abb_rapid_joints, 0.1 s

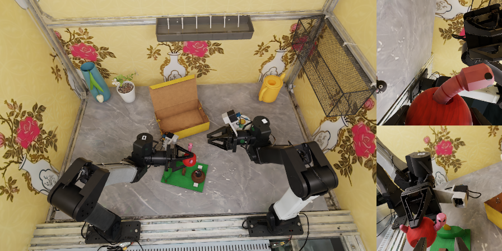R joints 12 96 35 61 -78 22, 287 -77 199, 0 100 -1, 92 0 -39, 27. L joints -30 91 29 42 59 -77, 229 11 148, 0 -98 -18, 8 -18 98, 57. Camera -122 11 919, 55 0 -84, -3 -100 -2
T_ROB_R: MoveAbsJ [11.6,96.1,34.6,61.2,-78.4,22.1], vmax, fine, tool0;
T_ROB_R: g_MoveTo 26.6;
T_ROB_L: MoveAbsJ [-29.6,91.1,29.2,41.7,59.3,-77.0], vmax, fine, tool0;
T_ROB_L: g_MoveTo 57.3;

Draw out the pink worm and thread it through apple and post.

T_ROB_R: g_MoveTo 26.8;
T_ROB_L: MoveAbsJ [-29.0,97.6,28.4,67.3,61.2,-89.1], vmax, fine, tool0;
T_ROB_L: g_MoveTo 47.2;
